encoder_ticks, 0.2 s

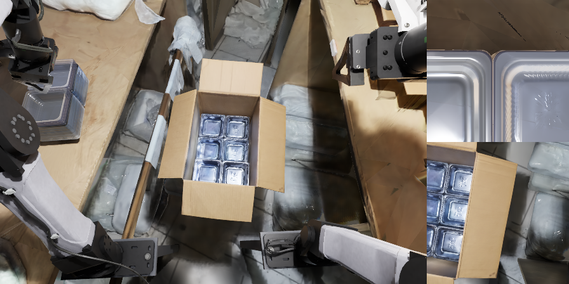R joints -13 77 99 -85 -6 -13, 275 -272 301, 46 2 -89, 2 -100 -1, 92. L joints 14 119 115 -78 -21 -80, 403 391 152, 2 38 -92, 100 6 5, 57. Camera 24 0 588, 41 -3 -91, -4 -100 2
1896,2923,3172,1085,1976,1904,92,2204,3406,3357,1157,1813,1140,57

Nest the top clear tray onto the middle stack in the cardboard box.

1896,2923,3172,1085,1976,1904,92,2216,3430,3327,1190,1807,1158,56
